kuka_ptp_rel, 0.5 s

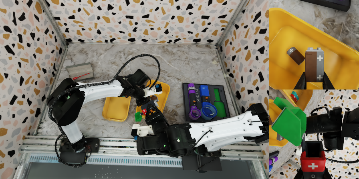R joints 99 72 56 -56 70 -43, 119 -51 242, 91 25 -33, 18 47 86, 27. L joints -50 102 65 -24 20 24, 229 -54 90, 4 -57 -82, -98 -17 7, 26. Camera -136 0 842, 50 3 -87, 3 -100 -2

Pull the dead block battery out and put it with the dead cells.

R: PTP_REL {A1 0.06, A2 0.46, A3 0.28, A4 0.55, A5 -0.04, A6 -0.16}
R: GRIP(13.4)
L: PTP_REL {A1 -1.17, A2 1.74, A3 2.36, A4 -0.82, A5 0.10, A6 0.34}
L: GRIP(12.3)
